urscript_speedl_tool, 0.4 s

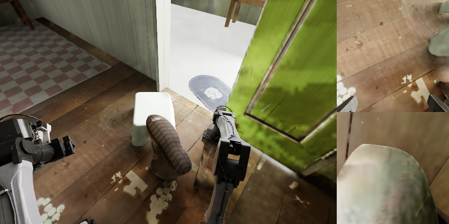R 256 787 461, 1 100 3, 93 0 -36, 81. L -399 556 289, -5 86 51, 90 -18 39, 92. Camera 859, 1 75 67, 100 -1 0

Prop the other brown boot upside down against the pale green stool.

speedl(in_tool([0.000, 0.000, 0.000, 0.00, 0.00, 0.00]), a=5) # right
rq_move(144) # right
speedl(in_tool([-0.010, -0.031, -0.006, 0.12, 0.00, -0.01]), a=5) # left
rq_move(0) # left
